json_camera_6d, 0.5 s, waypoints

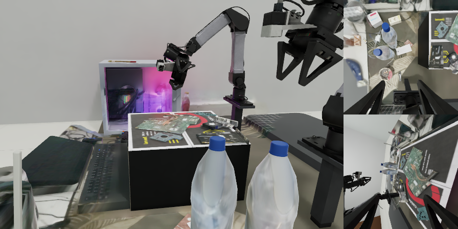R 25 -153 1014, -19 64 -75, -25 70 67, 91. L 252 -80 488, -42 88 20, -16 -29 94, 68. Camera 507, 1 -96 -29
{"right": {"position": [0.025, -0.153, 1.014], "rotation": [-0.951, -0.308, -0.028, -0.247, 0.704, 0.665], "gripper": 0.091}, "left": {"position": [0.252, -0.080, 0.488], "rotation": [-0.894, -0.363, -0.263, -0.159, -0.293, 0.943], "gripper": 0.068}}

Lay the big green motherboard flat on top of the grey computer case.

{"right": {"position": [0.034, -0.135, 0.911], "rotation": [-0.763, -0.311, -0.566, -0.639, 0.238, 0.731], "gripper": 0.092}, "left": {"position": [0.252, -0.081, 0.488], "rotation": [-0.894, -0.363, -0.263, -0.159, -0.293, 0.943], "gripper": 0.069}}
